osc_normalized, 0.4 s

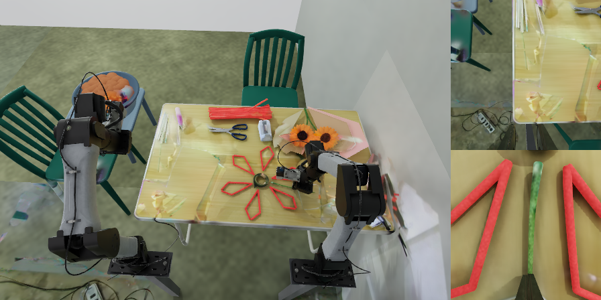R 318 -250 16, 5 26 -97, 98 -18 0, 2. L 274 339 331, 49 -3 -87, -1 -100 2, 21. Camera -185 1 985, 57 3 -82, 5 -100 -1

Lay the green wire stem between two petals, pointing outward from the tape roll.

[-0.012, 0.007, -0.012, 0.002, -0.011, 0.001, 0.51, 0.000, 0.000, 0.000, 0.000, 0.000, 0.000, 0.53]
